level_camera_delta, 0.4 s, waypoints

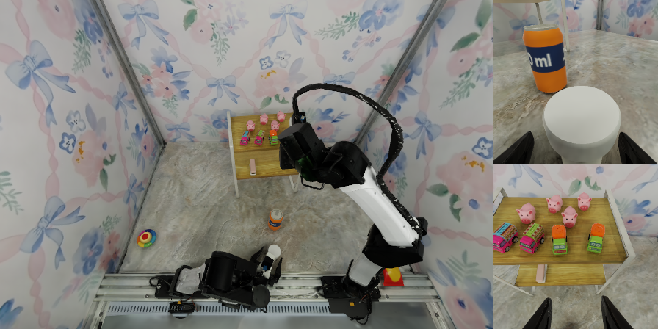R 135 461 436, -7 53 84, 100 -2 9, 45. L 96 846 228, 50 15 85, 86 2 -51, 76. Camera 878, 0 78 63, 100 0 0

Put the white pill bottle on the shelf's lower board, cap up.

R500497503502504501501 L507499501500501498501
